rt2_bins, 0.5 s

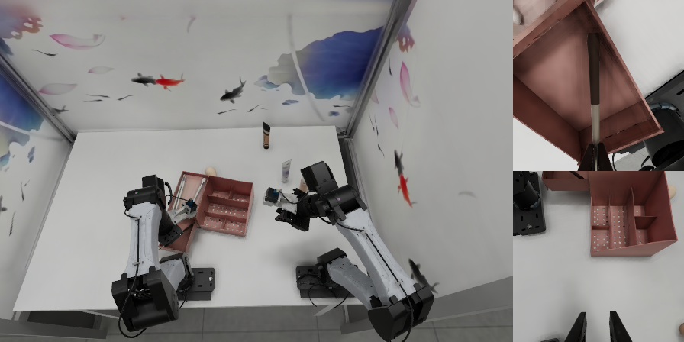R 136 -76 206, 14 63 -77, 98 -21 0, 21. L 105 263 108, -9 3 -100, -70 -71 4, 4. Camera -191 -20 990, 52 1 -85, -2 -100 -2

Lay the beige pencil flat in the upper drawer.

0 128 128 128 128 128 128 196 147 121 117 113 112 136 255
